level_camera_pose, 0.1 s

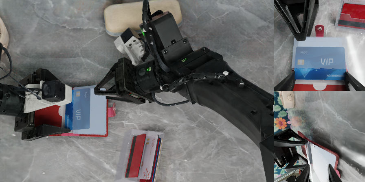R -64 707 258, -81 58 -6, 58 82 1, 33. L -149 714 222, 78 63 4, 2 5 -100, 85. Camera 752, 0 94 35, 100 0 0
R484677315419558494558582501033 L463679306578563504502505400085

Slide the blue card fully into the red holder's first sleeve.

R484676315418557494557582502032 L462683305579561503503501400080
